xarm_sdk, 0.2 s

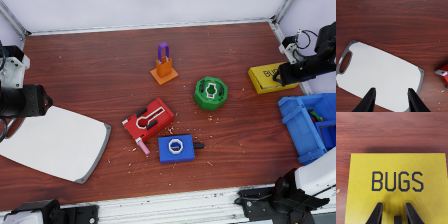R 389 -431 55, 41 7 -91, 12 -99 -2, 31. L 273 307 197, 47 -1 -88, 0 -100 1, 47. Camera 10 11 617, 44 -5 -90, -9 -100 0
right.set_servo_cartesian([388.8, -431.4, 55.4, -178.5, -24.5, 6.5])
right.set_gripper_position(273)
left.set_servo_cartesian([272.6, 306.6, 196.6, 179.7, -28.0, -0.1])
left.set_gripper_position(419)

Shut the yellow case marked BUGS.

right.set_servo_cartesian([384.3, -436.8, 54.2, -180.1, -25.1, 6.7])
right.set_gripper_position(267)
left.set_servo_cartesian([272.5, 306.6, 196.5, 179.6, -28.0, -0.1])
left.set_gripper_position(423)
